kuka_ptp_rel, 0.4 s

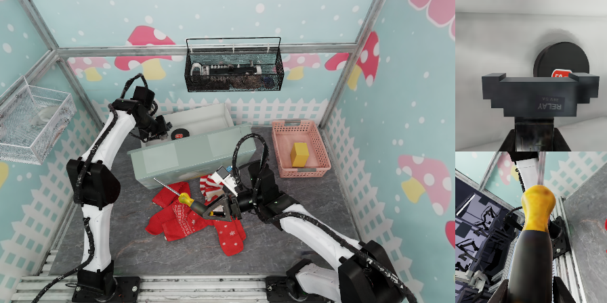R joints 31 68 38 5 -73 29, 155 -24 257, -26 96 -12, 61 7 -79, 34. L joints -12 131 135 -70 7 -29, 520 182 185, 37 -20 -91, 23 -93 29, 27. Camera -120 -78 881, 62 0 -78, 0 -100 0

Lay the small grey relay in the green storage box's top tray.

R: GRIP(21.9)
L: PTP_REL {A1 0.41, A2 4.25, A3 1.39, A4 -2.39, A5 -0.73, A6 1.07}
L: GRIP(15.2)
